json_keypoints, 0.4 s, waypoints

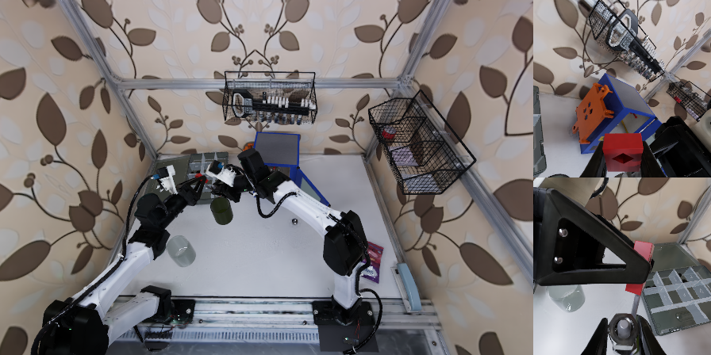R 328 127 270, 13 89 -43, 99 -12 5, 26. L 341 174 302, 84 -54 4, -44 -64 63, 28. Camera -127 -61 895, 63 2 -78, 1 -100 -2
{"right": {"points": [311.7, 20.0, 320.8, 304.8, 130.2, 268.6, 350.5, 124.5, 270.8]}, "left": {"points": [240.8, 239.6, 296.7, 330.8, 159.2, 316.5, 352.1, 189.8, 286.5]}}

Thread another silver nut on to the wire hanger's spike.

{"right": {"points": [309.6, 17.9, 324.9, 315.2, 127.0, 274.2, 335.0, 124.6, 275.4]}, "left": {"points": [240.8, 239.9, 296.8, 336.7, 167.8, 307.4, 345.6, 180.5, 294.8]}}
